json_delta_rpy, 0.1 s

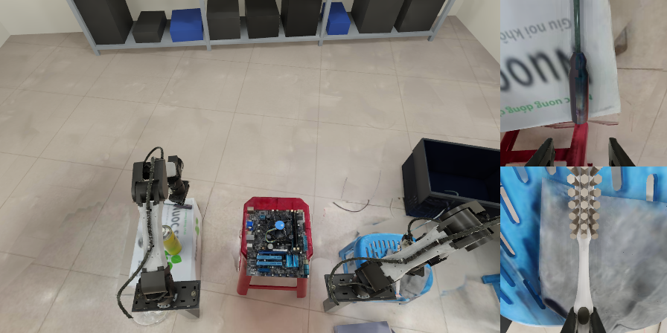R 80 -532 313, -1 1 -100, -34 -94 0, 11. L 437 340 298, -2 -1 -100, 98 -18 -1, 45. Camera -162 30 1423, 56 0 -83, -4 -100 -2

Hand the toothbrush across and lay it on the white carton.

{"right": {"position": {"x": 0.2, "y": 0.1, "z": 2.6}, "grip": 0.05}, "left": {"grip": 0.50}}
